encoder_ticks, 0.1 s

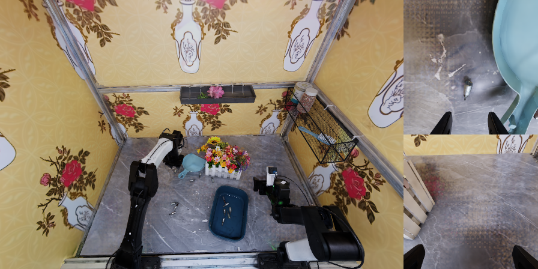R joints -1 84 14 43 -2 2, 350 -307 83, 90 1 -43, 0 -100 -3, 93. L joints -16 141 127 -76 -2 -4, 460 176 56, 0 3 -100, -22 -98 -3, 38. Camera -104 13 892, 70 0 -71, -2 -100 -2
2041,3000,2210,2540,2028,2069,93,1861,3656,3490,1187,2029,2007,38

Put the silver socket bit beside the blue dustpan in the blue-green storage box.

2041,3000,2210,2540,2028,2069,93,1872,3669,3479,1212,2051,2024,38
